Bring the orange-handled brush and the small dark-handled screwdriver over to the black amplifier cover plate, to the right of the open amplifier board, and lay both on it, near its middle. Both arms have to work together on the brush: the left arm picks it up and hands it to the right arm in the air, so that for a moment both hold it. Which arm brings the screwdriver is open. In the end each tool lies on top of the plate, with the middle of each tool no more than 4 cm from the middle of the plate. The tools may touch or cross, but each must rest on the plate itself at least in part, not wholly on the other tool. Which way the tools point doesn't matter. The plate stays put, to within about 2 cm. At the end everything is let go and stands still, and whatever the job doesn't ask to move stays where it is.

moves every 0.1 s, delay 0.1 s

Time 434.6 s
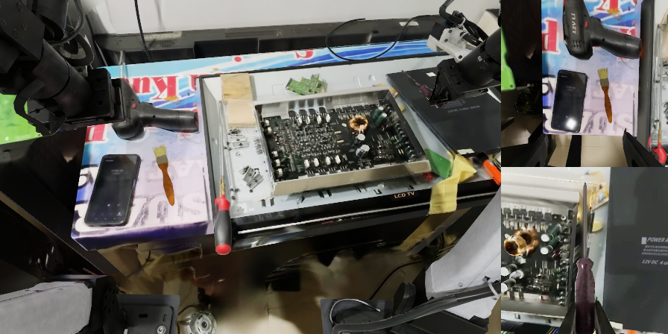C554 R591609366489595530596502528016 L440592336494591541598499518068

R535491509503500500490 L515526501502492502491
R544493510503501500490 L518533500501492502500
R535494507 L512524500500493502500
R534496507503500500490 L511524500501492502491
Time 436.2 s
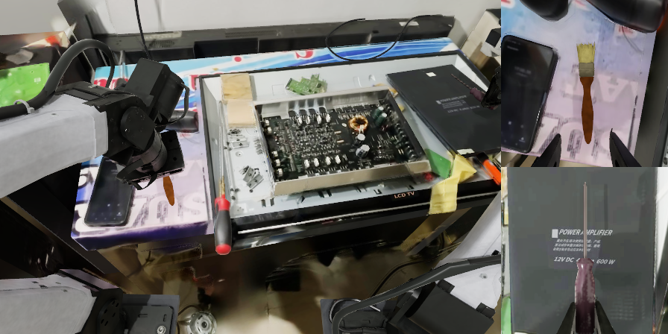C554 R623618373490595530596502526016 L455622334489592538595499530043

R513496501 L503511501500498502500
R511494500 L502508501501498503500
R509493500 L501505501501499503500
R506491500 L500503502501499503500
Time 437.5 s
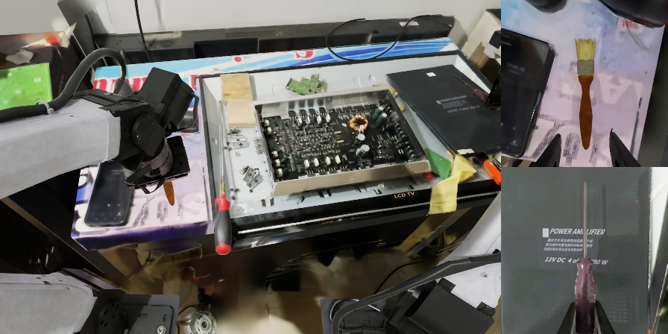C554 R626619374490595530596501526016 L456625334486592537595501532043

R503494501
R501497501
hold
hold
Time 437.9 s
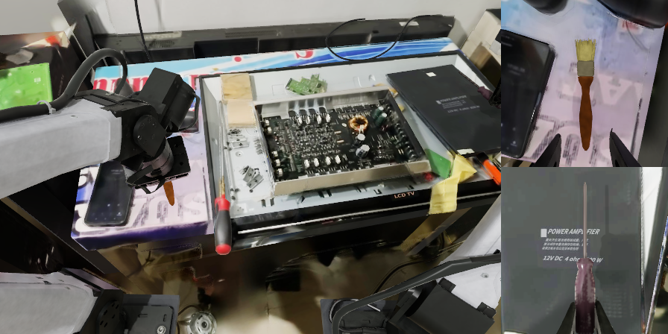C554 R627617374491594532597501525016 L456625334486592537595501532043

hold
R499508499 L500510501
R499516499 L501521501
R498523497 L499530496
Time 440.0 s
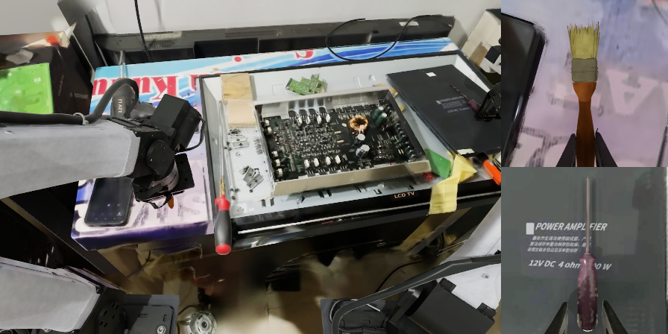C554 R626627373488594533597504526030 L456636334484592536594504533016

R476439500512504511506 L513434513506502490490
R470449505510505512506 L518442514506503486490
R469464505507505513500 L519456508503504485490
R462471504505506517500 L522464507502505481490
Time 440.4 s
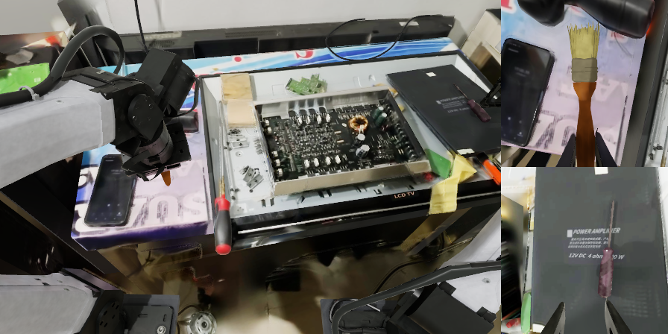C554 R620614370476589539596516523036 L458617335489592538595498532016

R455472502503507520500 L525467508502506477490
R461476501502505516500 L520475505501506481490
R457476502502505517508 L523476504501507480490
R453477500502506519508 L526475505502508478490
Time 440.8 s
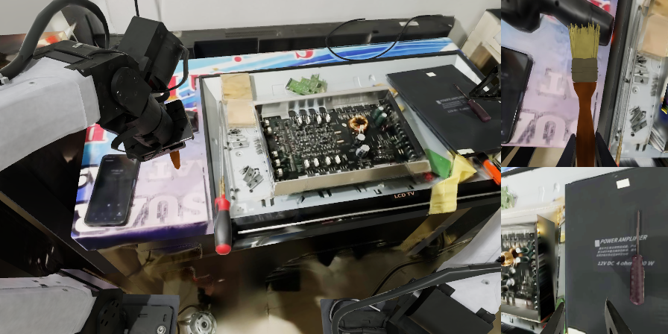C554 R611610370464583542593532518038 L464610338506592539594481529016

R460480499501505516500 L522477505502507481490
R459477500502505517505 L525475506503507479490
R455477500502506519500 L528473508504508476490
R462480499502505515500 L523476507504507480490
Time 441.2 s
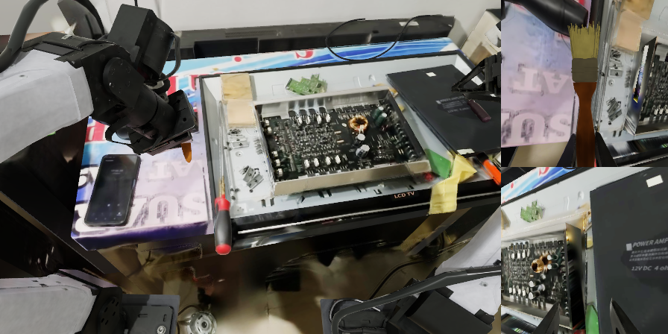C554 R601607370452576544587548513047 L470606340523589539590465526016

R459479500502505517500 L525476506503507479490
R455478499502505519500 L528476507503508477490
R462481499501504516500 L523478506502506480490
R458480499501505518508 L525481505501506479490
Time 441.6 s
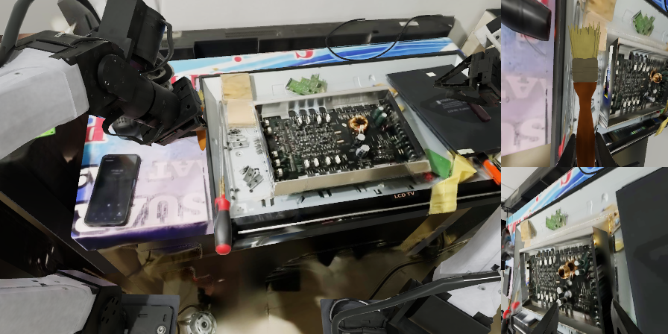C554 R590604370442567547578562509048 L477602342541582540584449519016

R455480498501506520508 L528482507501507476490
R461482496500504517500 L522487504500506481490
R458481495499504519500 L523493499497506480490
R456482496500505521500 L526494501497507478490
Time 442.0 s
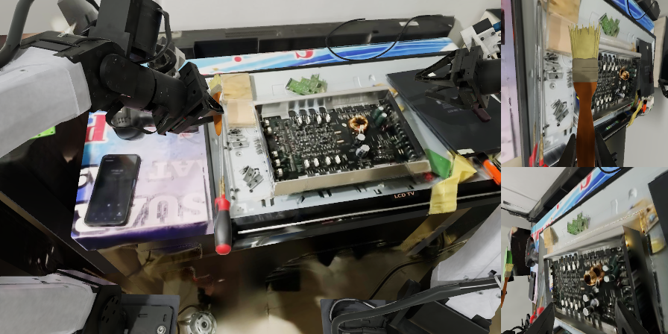C554 R580602370435556551568573506055 L485597346557571542573433512016

R461484494499504518500 L521495499496506482490
R458482493498505520508 L522497497495507481490
R455482493498505522508 L526495499497508478490
R461485491496504520500 L521497497496507482490
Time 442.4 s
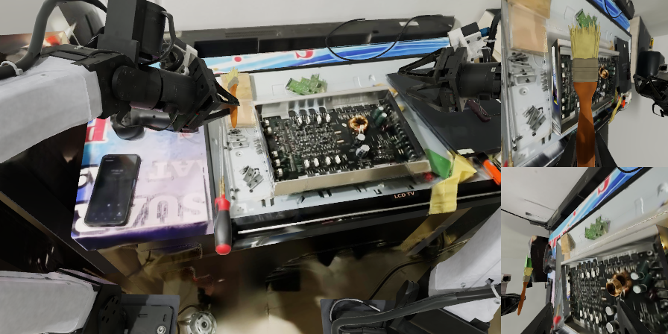C554 R570600371430544556557582507061 L492595350571558541561421507016

R457486489493504523500 L522500494493508481490
R455487490494505524500 L527496497496508478490
R460489487491503522500 L521498495495508482490
R458490485487503526508 L523503491492509482490
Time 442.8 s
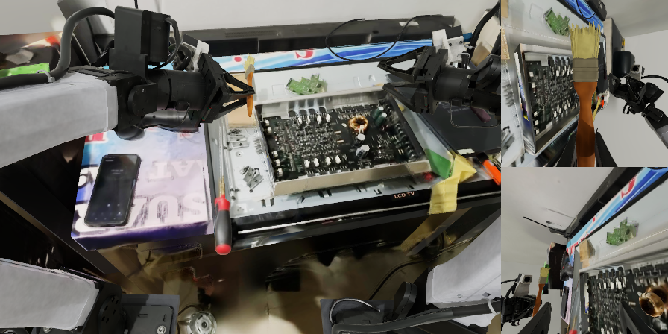C554 R559597371426529560543590509063 L499594354582542540544410503016

R458492488490504526508 L528500495494510480490
R463496486487503523500 L523501493493509484490
R461500487481503526500 L521506490490509485490
R460498493486504524500 L522502494494509483490
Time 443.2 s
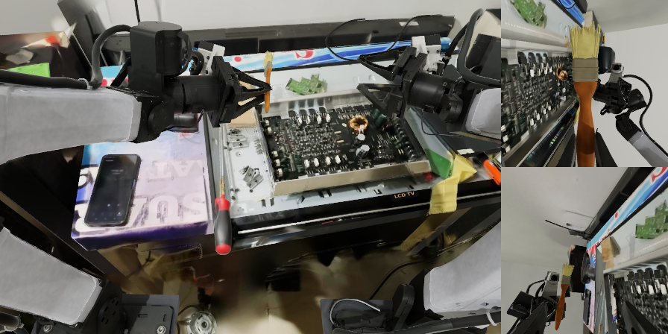C554 R548594369423514562526596511070 L506593356590525536527404500016

R461499495486505522500 L521503494494509485490
R463507501482506520506 L519509493490509488490
R468510508484507516506 L517506493492509489490
R470509511488507513500 L515504494494508490490
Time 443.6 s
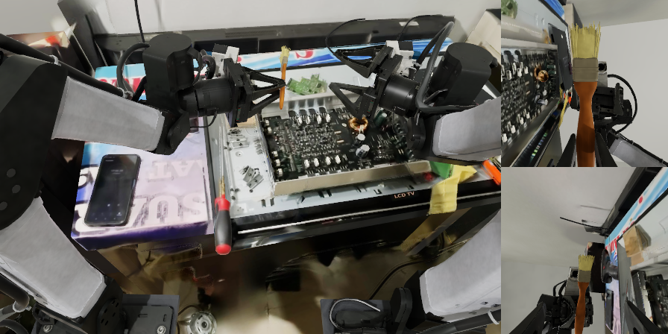C554 R534591368420503560510599508074 L513592357594509532511401497016

R477508510490508510500 L512505495493507492490
R487508507492508507500 L508504494494506495490
R490506507494507505500 L505503494495505497490
R491506507496506503500 L503500494498505499490
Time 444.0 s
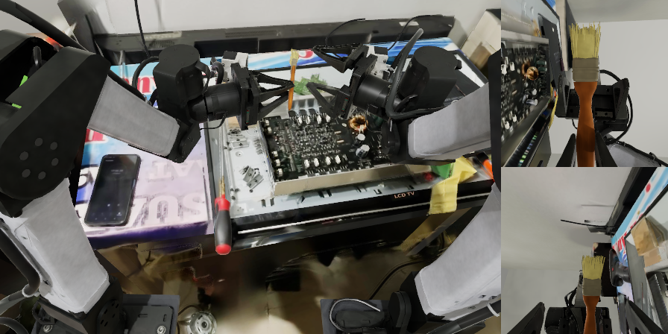C554 R526592370421501562502600501075 L516593358596502529502400501016

R489505506497504502500 L502500494499504499490
R490502506498504501500 L502500494500504500490
R491500507499504501500 L502500495500504500490
R492498507500504501500 L501500495500504500490
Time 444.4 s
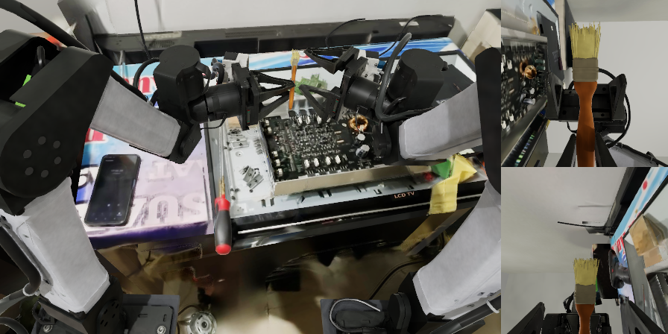C554 R523594371422502563501600498075 L516593357596501528501400503016

R492498508500504501500 L501500495500504500490
R492497508500503501500 L501501495501504500490
R494496507500503501500 L501501495501504501490
R497496505500503501500 L501501495501504501490
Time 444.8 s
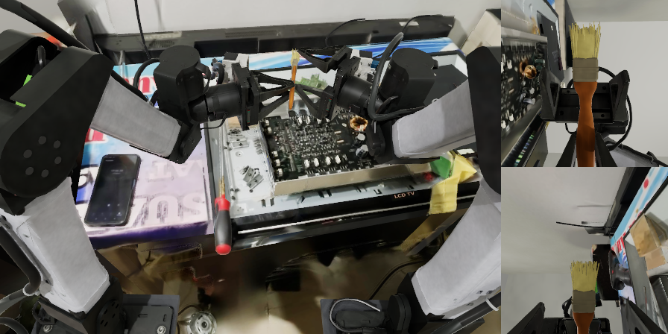C554 R520594372422502563501600498075 L516593357596501528501400503016

R498497504500503501500 L501500495501504500490
R499497504500503501500 L501500495501504500490
R498497503500503501500 L501500495501504501490
R498497503500503501500 L501500495501504501490
R498497503500503501500 L501500495501504500490
R498497503 L501499495501504500490
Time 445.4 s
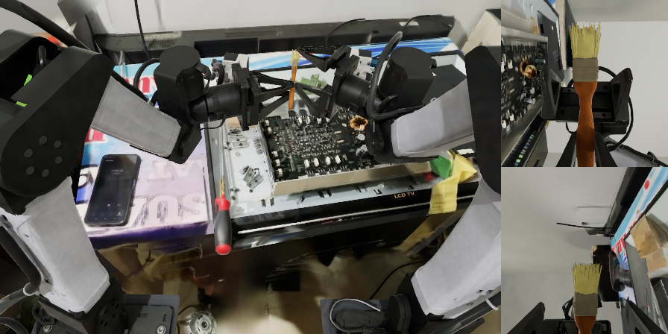C554 R520594373423502563501600498075 L516593357596502528501400503016

R498497503 L501500495501504500490
R499497502 L501500495501504500490
R500497502 L501500495501504500490
R500498501 L501500495501504501490
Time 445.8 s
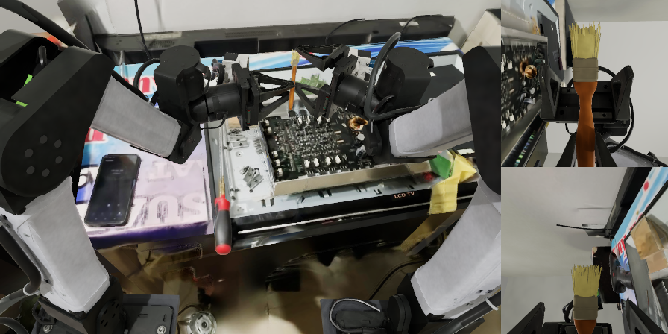C554 R520594374424502565500600497075 L516593357596501528501400503016

R500497500 L501500495501504501490
R500498500 L501499496501503500490
R500497500 L501499496
R500498500 L501500497
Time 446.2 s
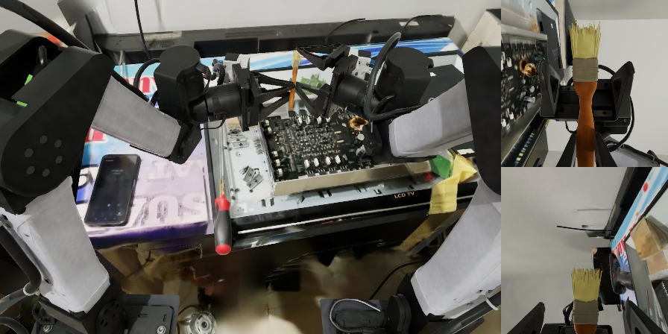C554 R520594374424502565500600497075 L517594357596501527501400503016

R500497500 L501500497
R500498500 L501500497
R499497500 L501499497
R499498500 L501499497
R500497500 L500500497
R500498500 L500499497
R499498499 L500500498
R500497499 L500500498
R500498500 L500500498
R500498500501500500460 L500500498
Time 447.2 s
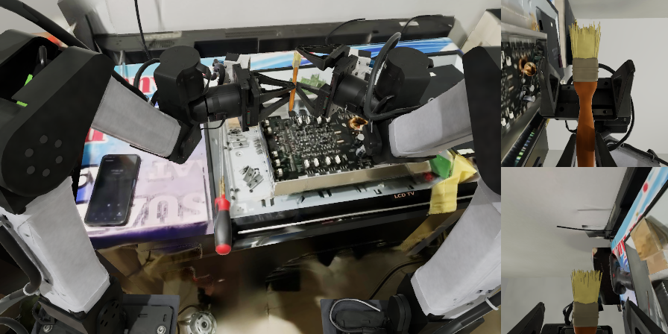C554 R520594374424502565500600497075 L517593357597501526501400503016

R500498499501500500460 L500500498
R499497499501500500460
R500498500501500500463
R500497499501500500475
